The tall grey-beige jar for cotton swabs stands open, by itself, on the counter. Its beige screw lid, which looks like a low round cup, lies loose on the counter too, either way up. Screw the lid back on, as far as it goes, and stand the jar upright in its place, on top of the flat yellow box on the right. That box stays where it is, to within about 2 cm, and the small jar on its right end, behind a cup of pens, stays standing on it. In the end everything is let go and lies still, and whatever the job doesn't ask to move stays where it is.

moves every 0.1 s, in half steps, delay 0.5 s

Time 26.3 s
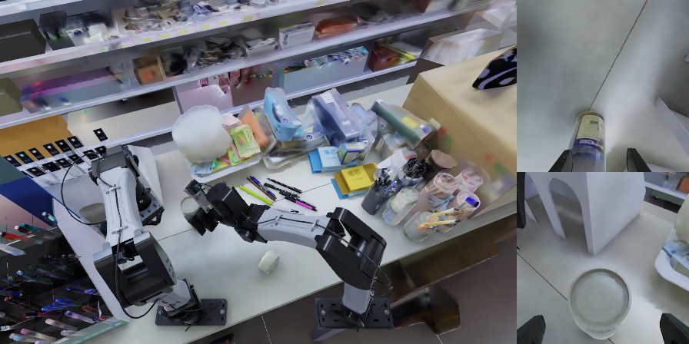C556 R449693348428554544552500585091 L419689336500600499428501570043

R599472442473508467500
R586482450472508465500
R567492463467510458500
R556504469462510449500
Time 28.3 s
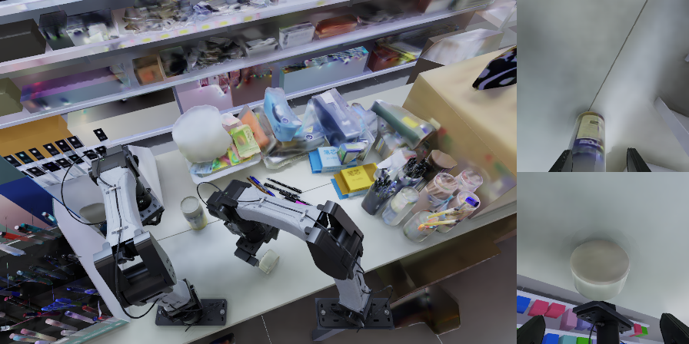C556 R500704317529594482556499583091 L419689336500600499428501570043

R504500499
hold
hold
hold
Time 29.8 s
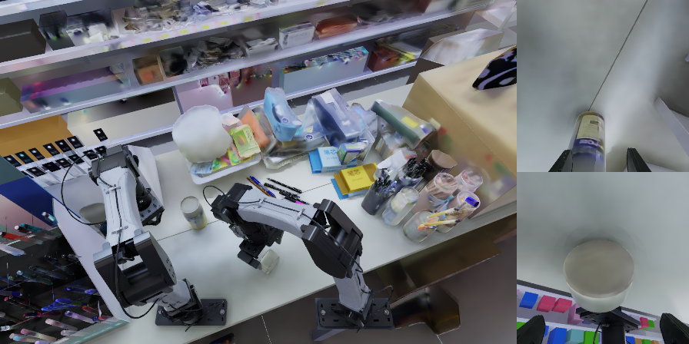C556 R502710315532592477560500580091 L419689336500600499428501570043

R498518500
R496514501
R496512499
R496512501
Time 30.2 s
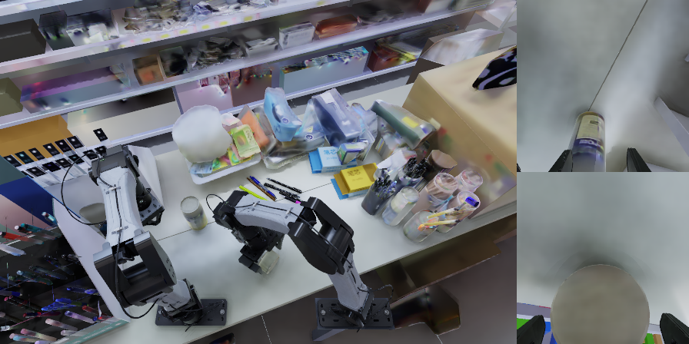C556 R503718315534590474561499579091 L419689336500600499428501570043

R496512501498500500460
R496512501498500500460
R496508499498500500471
R498504502500500500479
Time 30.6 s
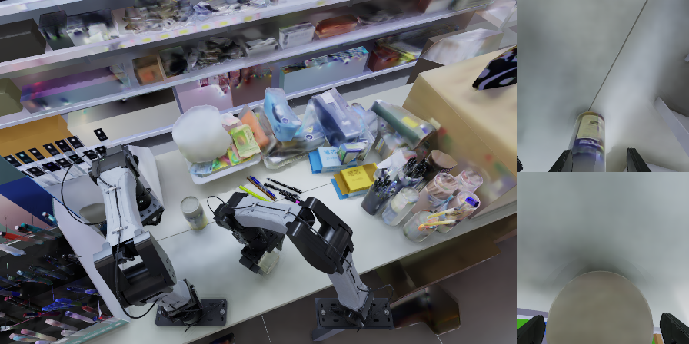C556 R503720314534590474562499579091 L419689336500600499428501570043

R498504502500500500479
R498504502500500500479
R498504502
R498504500
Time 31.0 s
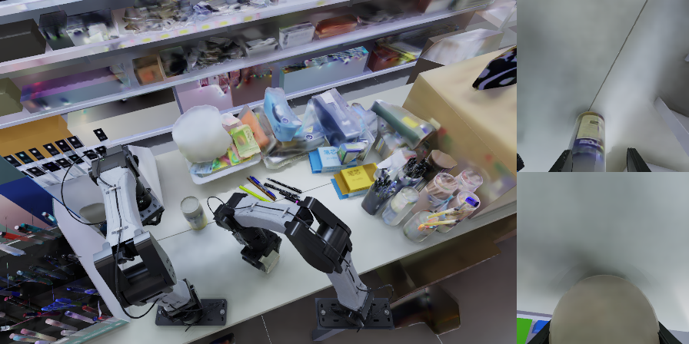C556 R503721314535590473562500579063 L419689336500600499428501570043

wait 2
R498492502502500502490
R498482502505500507490
R491458507513500518490
R486434510522500528490
R479426517531498542490
R476428520538498549490
R474448524540496551490
R476464522540496549490
R478472523540496549490
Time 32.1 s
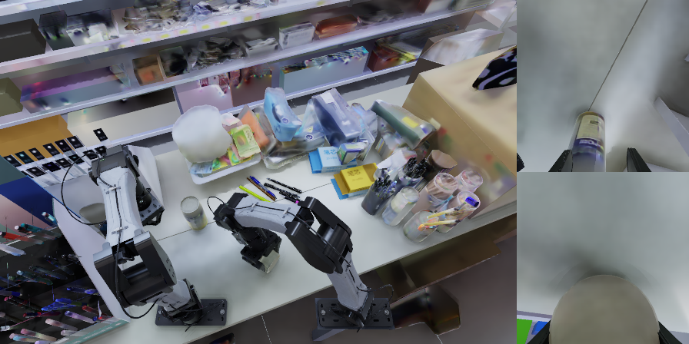C556 R502720315532591475562500579063 L419689336500600499428501570043

R482472523543494548490
R482472523543494548490
R481472525543494548490
R482474523543494546490
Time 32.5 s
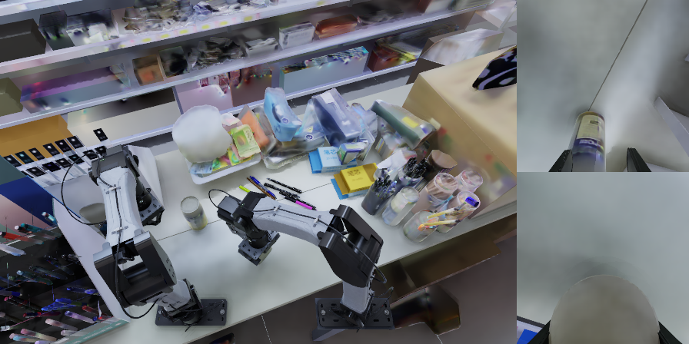C556 R496714319504600493561503579063 L419689336500600499428501570043

R484476524545494546490
R484478524543496546490
R486480524543496544490
R488482522540496541490
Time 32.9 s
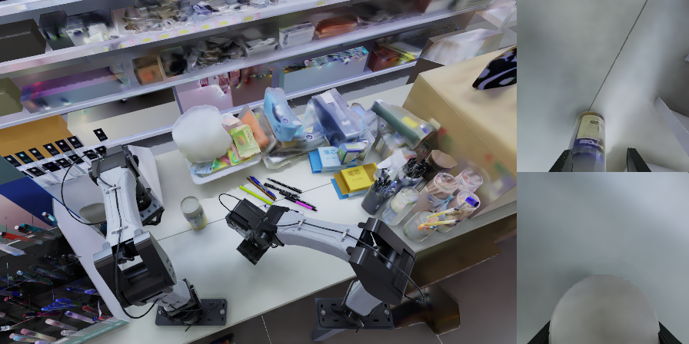C556 R489714324473595514560505580063 L419689336500600499428501570043

R490486523538498537490
R493500519530500527490
R496524513521500518490
R498540510515500509490
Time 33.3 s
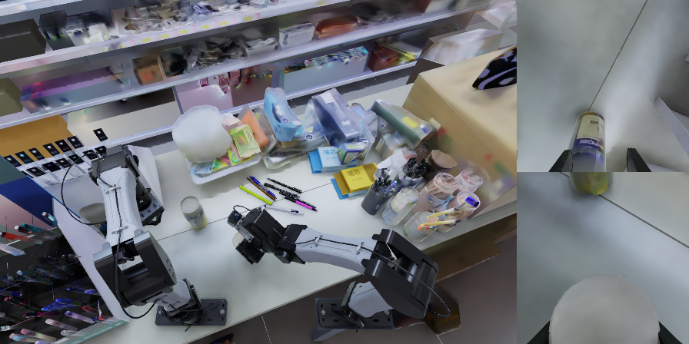C556 R482713329445577533556505582063 L419689336500600499428501570043

R498542510511502506490
R501530508510502504490
R503520507508502501490
R505504505506502501490
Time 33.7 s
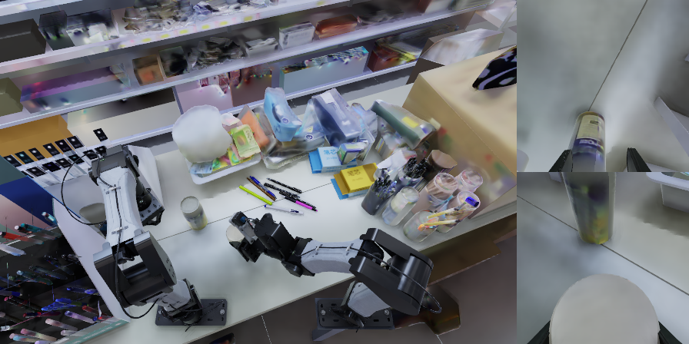C556 R477711333427552545554503584063 L419689336500600499428501570043

R505492505506502499490
R505486505506502501490
R505484505508502501490
R505486505506502501490
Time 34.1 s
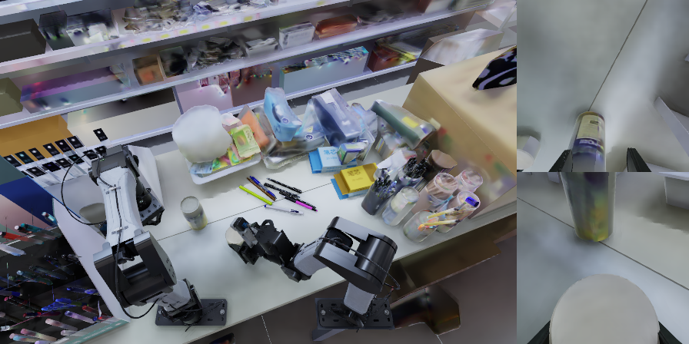C556 R475719334425546547554503584063 L419689336500600499428501570043

R506486503506502499490
R505486505506502501490
R503486505
R501484504
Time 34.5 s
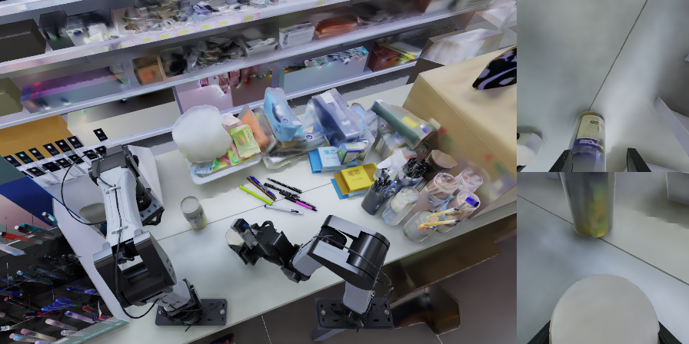C556 R475720334425546547554503584063 L419689336500600499428501570043

R499484504
R497488504
R498494502
hold
